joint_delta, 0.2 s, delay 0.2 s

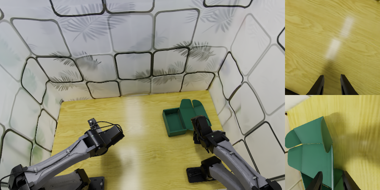R joints 16 45 27 -42 21 110, 205 -306 88, 54 -21 -82, -82 9 -56, 34. L joints -56 64 52 -70 -30 -78, 179 204 151, 49 20 -85, 40 -92 2, 30. Camera -138 15 976, 56 -4 -83, -9 -100 -2

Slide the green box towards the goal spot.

R544471546406511539501 L500500500500500500501
